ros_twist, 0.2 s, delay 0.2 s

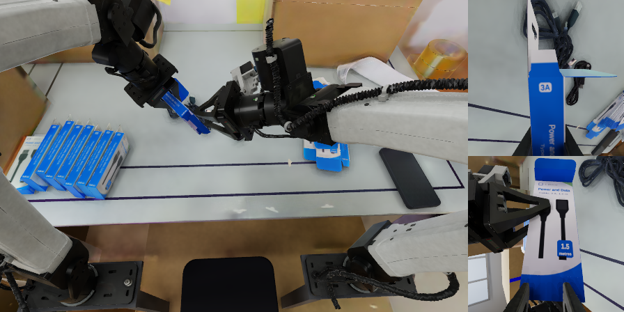R 273 28 170, 33 81 -48, 0 -51 -86, 32. L 351 106 134, 19 -34 -92, 58 -71 39, 22. Camera -75 -8 554, 55 -4 -83, -4 -100 2

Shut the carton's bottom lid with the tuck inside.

right_twist: {linear: {x: -0.004, y: 0.017, z: -0.007}, angular: {x: 0.01, y: -0.07, z: -0.15}}
right_gripper: {position: 0.030}
left_twist: {linear: {x: 0.000, y: 0.000, z: 0.000}, angular: {x: 0.00, y: 0.00, z: 0.00}}
left_gripper: {position: 0.019}
